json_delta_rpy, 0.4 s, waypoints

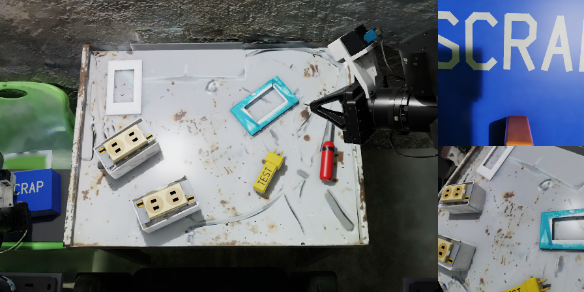R 280 -132 844, 27 76 -58, 63 -60 -49, 0. L 199 532 341, 27 4 -96, 13 -99 0, 33. Camera -1 -8 1504, 31 4 -95, 1 -100 -3

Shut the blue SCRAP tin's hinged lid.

{"right": {"position": {"x": -0.1, "y": -0.1, "z": -0.1}, "rotation": {"roll": -0.1, "pitch": 0.0, "yaw": 0.0}}, "left": {"position": {"x": 5.7, "y": 0.5, "z": 1.9}, "rotation": {"roll": -0.2, "pitch": -1.1, "yaw": 0.0}, "grip": 0.36}}
